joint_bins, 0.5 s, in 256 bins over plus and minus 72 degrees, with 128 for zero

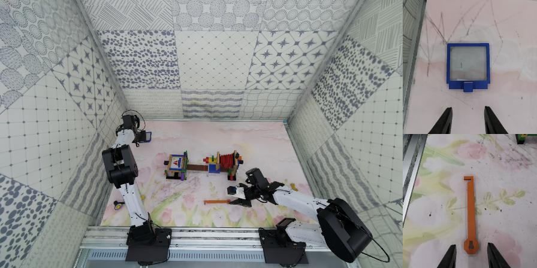R joints 30 74 27 -16 -38 -51, 163 -84 56, -1 71 -70, 100 2 0, 35. L joints 17 125 100 -34 4 8, 526 454 77, 49 7 -87, 14 -99 0, 38. Camera -95 65 906, 62 1 -78, 1 -100 0

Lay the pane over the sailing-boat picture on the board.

128 128 128 128 128 128 100 128 138 135 129 127 128 110
